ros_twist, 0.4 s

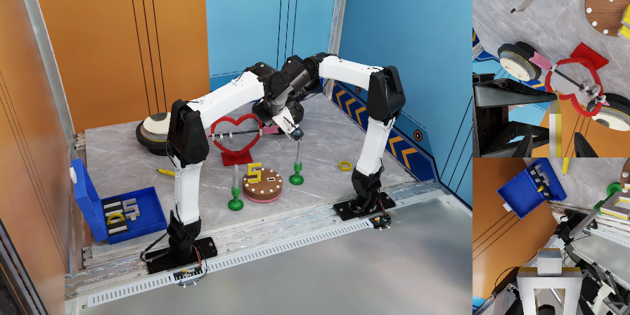R 227 -50 266, -22 88 -43, -50 -48 -72, 43. L 188 -37 293, 63 -23 -74, -20 88 -44, 38. Camera -760 404 920, 75 -26 -60, -33 -94 0

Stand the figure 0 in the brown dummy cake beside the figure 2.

right_twist: {linear: {x: 0.000, y: 0.000, z: 0.000}, angular: {x: 0.00, y: 0.00, z: 0.00}}
right_gripper: {position: 0.000}
left_twist: {linear: {x: 0.000, y: 0.001, z: 0.001}, angular: {x: 0.00, y: 0.00, z: -0.01}}
left_gripper: {position: 0.032}
